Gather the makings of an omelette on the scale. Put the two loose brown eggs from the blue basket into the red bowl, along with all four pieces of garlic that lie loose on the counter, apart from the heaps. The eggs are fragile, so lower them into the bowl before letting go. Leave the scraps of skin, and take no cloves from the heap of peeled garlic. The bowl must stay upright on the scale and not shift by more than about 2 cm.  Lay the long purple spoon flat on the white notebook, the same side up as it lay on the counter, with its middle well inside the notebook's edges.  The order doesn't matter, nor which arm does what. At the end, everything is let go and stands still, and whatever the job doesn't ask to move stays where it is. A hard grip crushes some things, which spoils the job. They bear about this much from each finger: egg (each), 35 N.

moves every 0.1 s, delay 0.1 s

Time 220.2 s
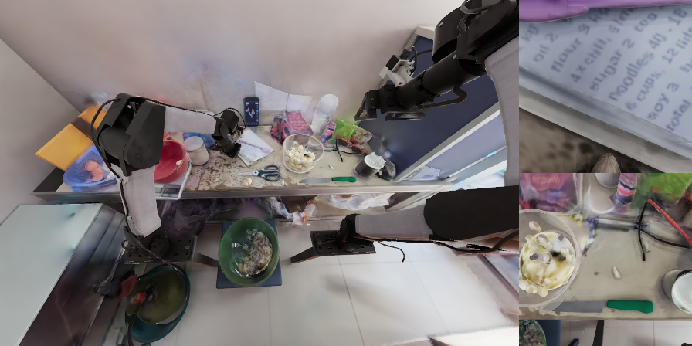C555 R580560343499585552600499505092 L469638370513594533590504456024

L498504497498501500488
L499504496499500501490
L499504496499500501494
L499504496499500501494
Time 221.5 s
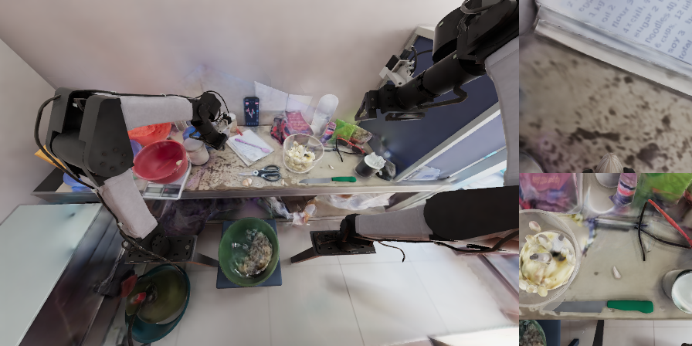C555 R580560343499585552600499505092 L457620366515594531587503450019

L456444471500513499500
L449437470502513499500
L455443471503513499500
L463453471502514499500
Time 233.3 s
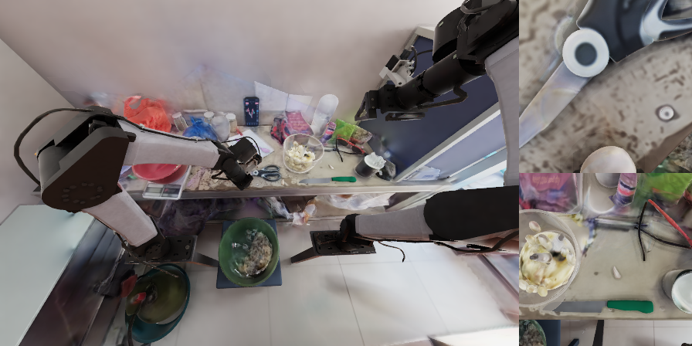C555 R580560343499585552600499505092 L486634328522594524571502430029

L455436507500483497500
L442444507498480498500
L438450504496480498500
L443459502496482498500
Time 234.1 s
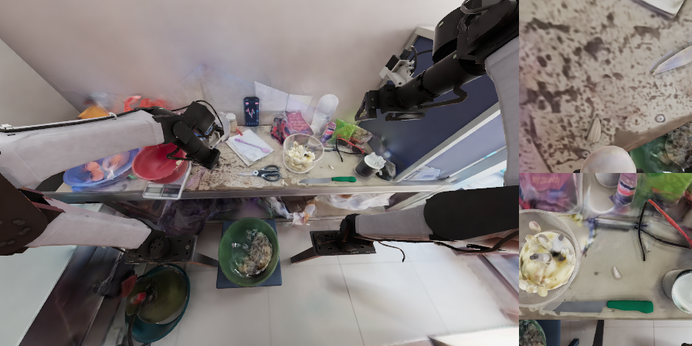C555 R580560343499585552600499505092 L457611335514594531591500460029

L471472498499490495500
L463468501499487494500
L474471499500491495500
L474473498501492495500
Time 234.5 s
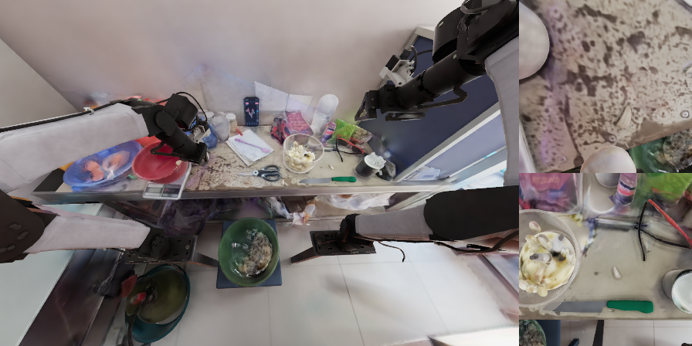C555 R580560343499585552600499505092 L446607336511594531596498473029

L471476497500492495500
L463473499500489494500
L474475500501493495500
L476477499502495495500
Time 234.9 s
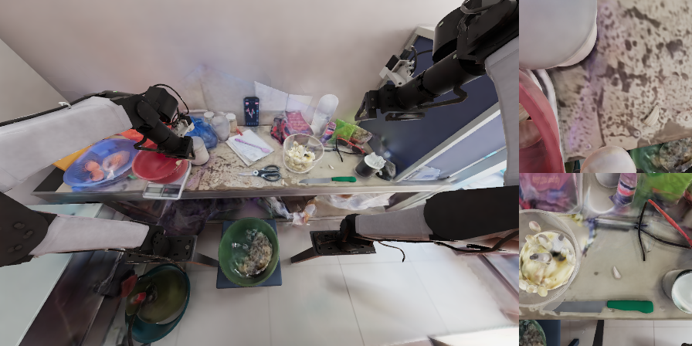C555 R580560343499585552600499505092 L435604337508594532599495488029

L472481498502495495500
L463481500502492495500
L461487502503492496500
L465493502503493496500
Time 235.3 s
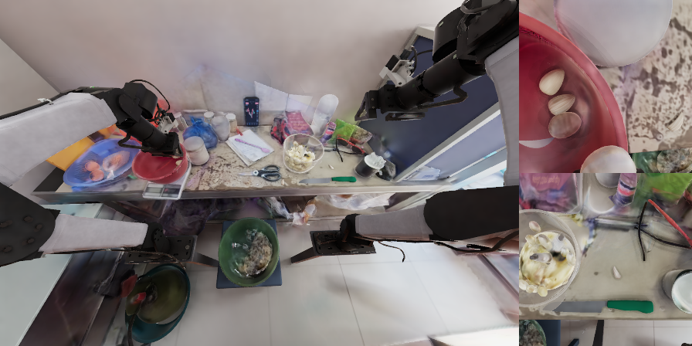C555 R580560343499585552600499505092 L423603338506594532600493500029

L478496502503497496500
L482508503502497496500
L483520505502496496500
L484522505502496496500
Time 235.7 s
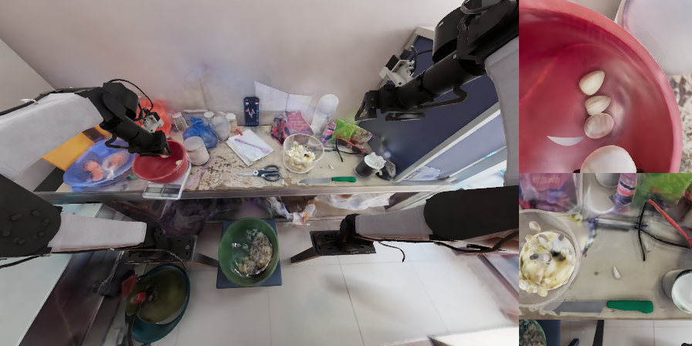C555 R580560343499585552600499505092 L413605338504594533599492511029

L487526507503496496500
L492524510505497497500
L494525511505497497500
L494521511505496497500
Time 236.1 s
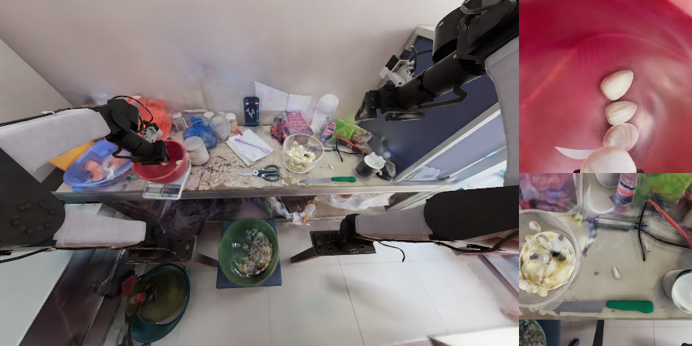C555 R580560343499585552600499505092 L409614338504595532598491516029

L495515512506497497500
L497511511506498497500
L499508510505499497500
L500507509504500497500
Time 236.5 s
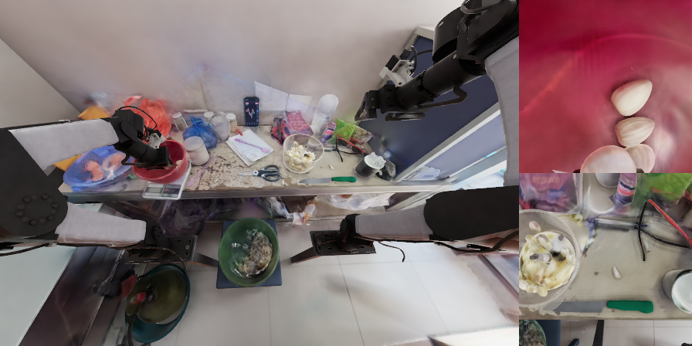C555 R580560343499585552600499505092 L408621339503594533598490518029

L500506508503500497500
L501506506503500497500
L501506505503500497500
L501506504503500497500
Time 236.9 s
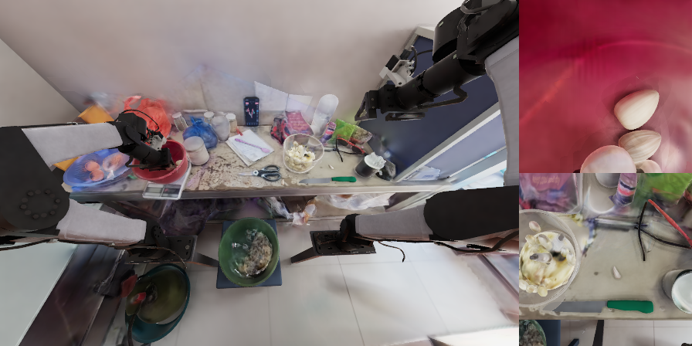C555 R580560343499585552600499505092 L407624340503594534598490518029

L501503505503500497500
L501500505502500497500
L502499503502500497500
L502498502501500496500
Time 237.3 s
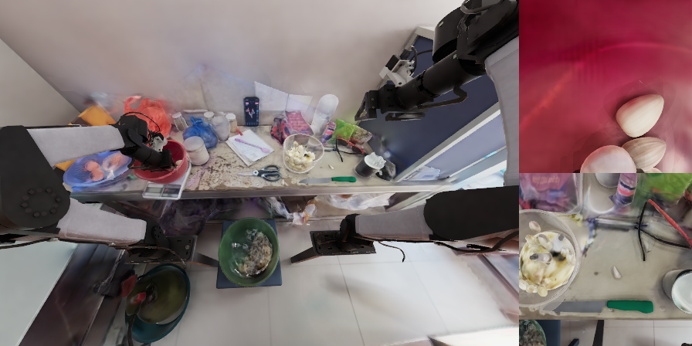C555 R580560343499585552600499505092 L407626340502594535598491518029

L502498502501500497500
L502498502501500497500
L501498502501500497500
L501498502
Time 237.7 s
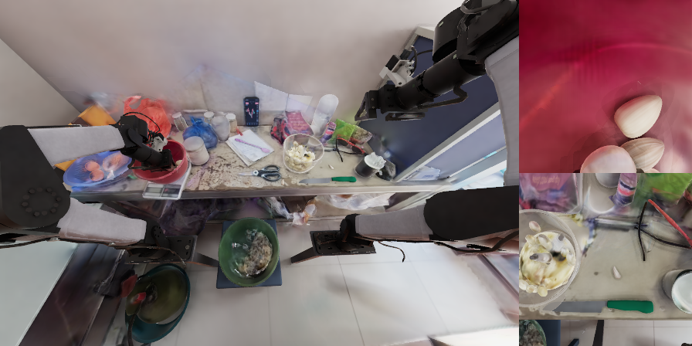C555 R580560343499585552600499505092 L408626340504593535598489518029

L500498502
L500498502
L500498502
L499498502
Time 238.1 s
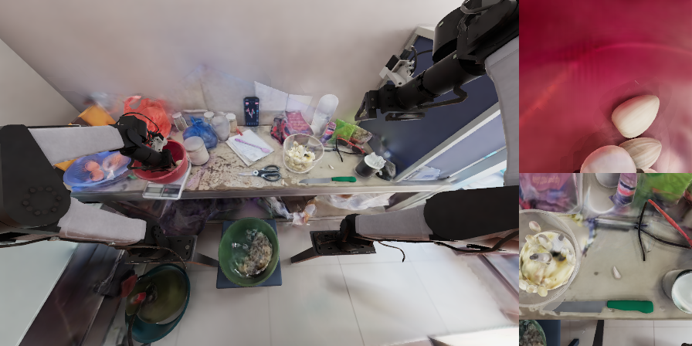C555 R580560343499585552600499505092 L408626341506593536597487518029

L499498502
L499497501501500500514
L499496501501500500512
L498481500501500501507
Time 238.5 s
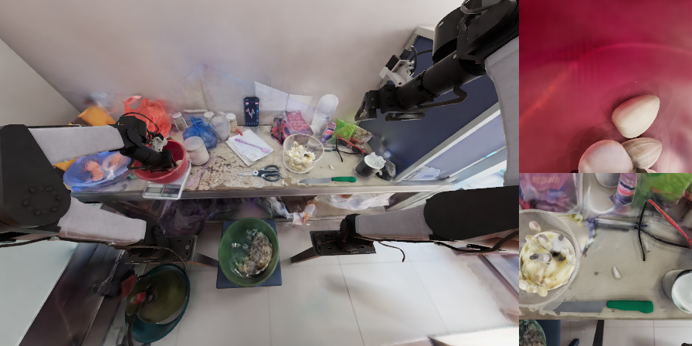C555 R580560343499585552600499505092 L408626340506593535597487519037

L498465498
L490446496500499502500
L484435489499498503500
L474438483497498503500
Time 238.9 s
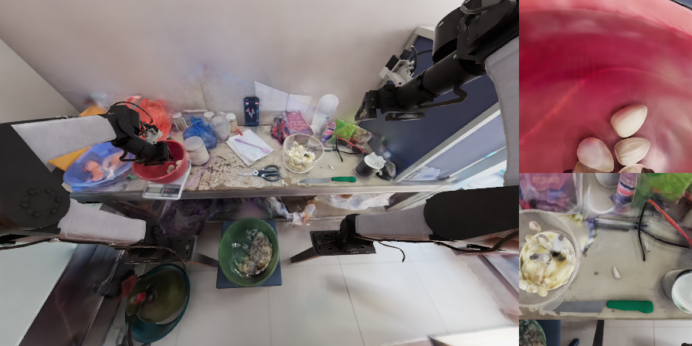C555 R580560343499585552600499505092 L404612344503592540597487521041

L469447477495499503500
L466465473493500503500
L468479474492502502500
L476493478491504500500
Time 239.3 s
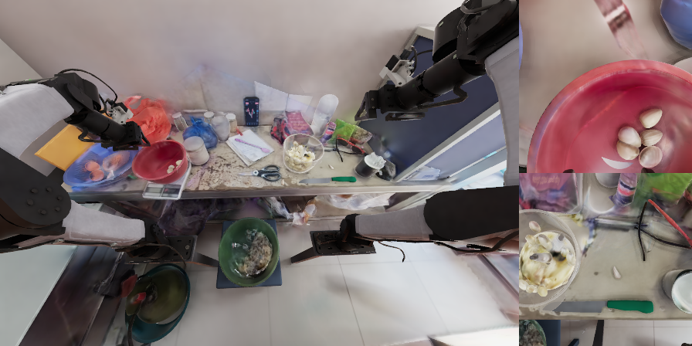C555 R580560344499585552600499505092 L390595342496591542596492527041

L475502481492504500500
L472505484493504500500
L466505485495503501500
L464508487496503502521
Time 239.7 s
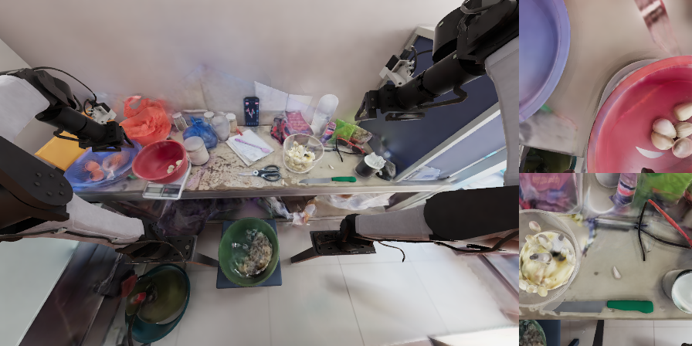C555 R580560344499585552600499505092 L380596338495593537595493529041

L465511488497503502521
L465513490497504502511
L475508495498504502500
L473508497500504503500
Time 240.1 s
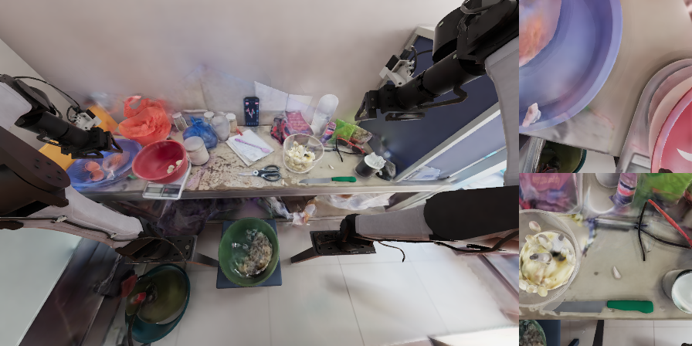C555 R580560344499585552600499505092 L367600334494594533595495532061

L470510497500504504500
L461513496501503505500
L470511499500503504500
L471511500501503504500
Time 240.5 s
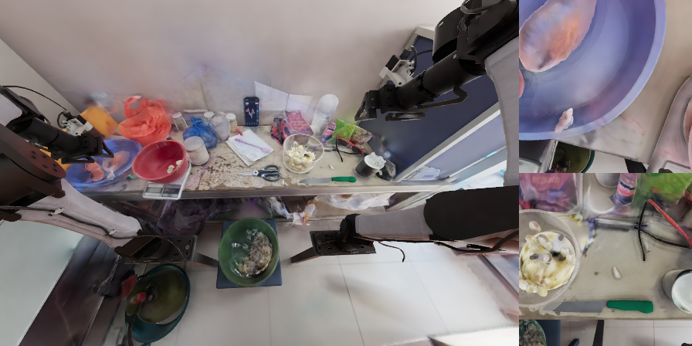C555 R580560344499585552600499505092 L357604331492594532594496533061

L468511500501503504500
L461515498501502505500
L469513498500502504500
L472513499500503504500
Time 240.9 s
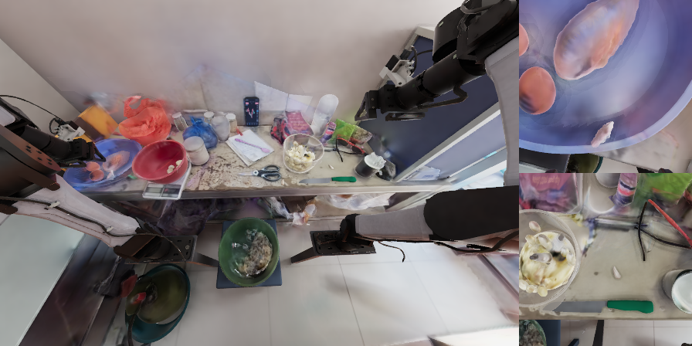C555 R580560344499585552600499505092 L347609330490594532594498535061

L472510500500504504500
L470510499501503504500
L473512498500503503500
L483508499500503502500
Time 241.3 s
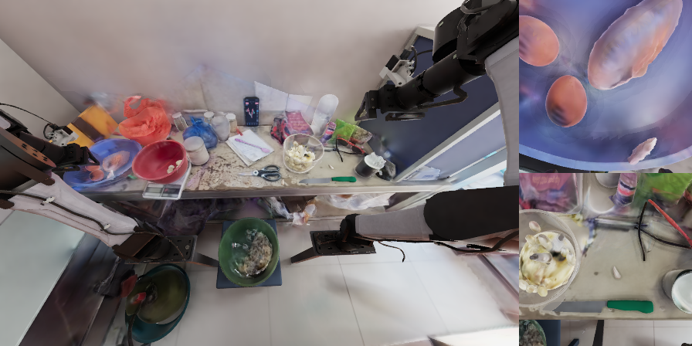C555 R580560344499585552600499505092 L339613329488594531594500535061

L486506501500504502500
L488504501501503502500
L488505501501503502500
L489506500
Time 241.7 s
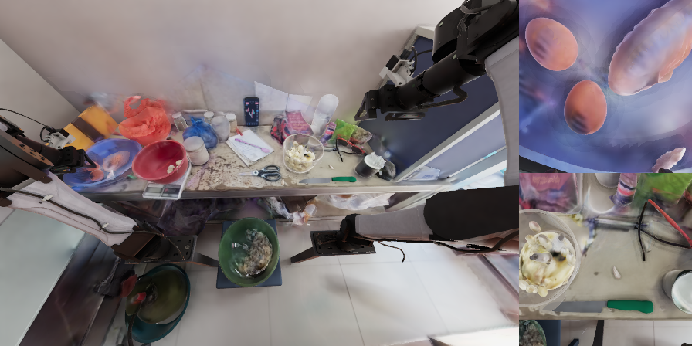C555 R580560344499585552600499505092 L334615328487594532594501535061

L490505501500503501500
L490504501500503501500
L490504501
L493505500
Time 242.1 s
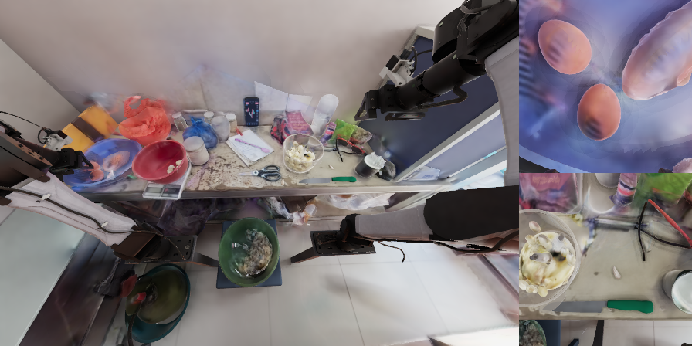C555 R580560344499585552600499505092 L330616328486594532594502535061

L496504501
L498503501
L499502502
L499502502
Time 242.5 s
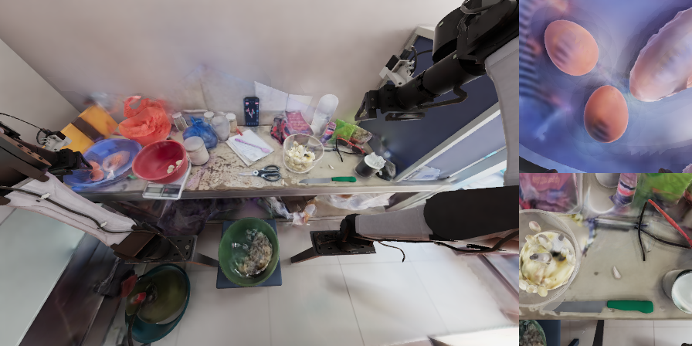C555 R580560344499585552600499505092 L330617327486594532594502535061

L499502502
L500502502
L500502501
hold
hold
